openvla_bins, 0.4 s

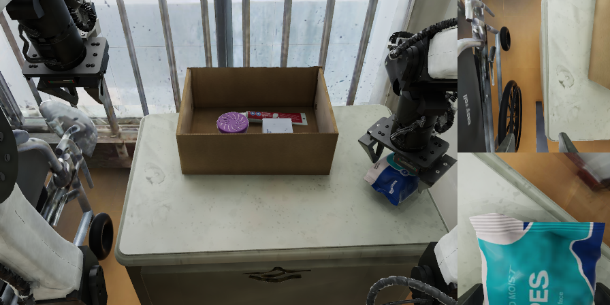R 301 34 690, 15 63 76, 63 53 -57, 91. L -215 -85 594, 2 50 87, 100 -1 -2, 37. Camera 550, -2 -71 -71

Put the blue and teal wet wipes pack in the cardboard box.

128 128 128 128 128 128 193 128 128 128 128 128 128 102
